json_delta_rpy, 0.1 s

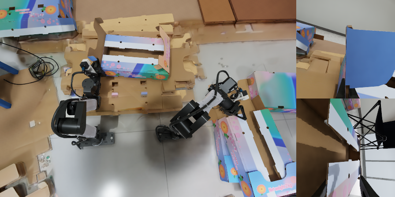R 23 -538 207, -68 -68 -27, -34 -4 94, 46. L 399 186 226, 99 -10 13, -14 -94 30, 3. Camera -151 -29 1017, 36 -6 -93, -8 -100 3

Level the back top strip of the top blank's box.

{"right": {"position": {"x": 0.1, "y": 0.4, "z": -2.4}, "rotation": {"roll": 1.3, "pitch": 1.6, "yaw": 0.5}}, "left": {"grip": 0.00}}
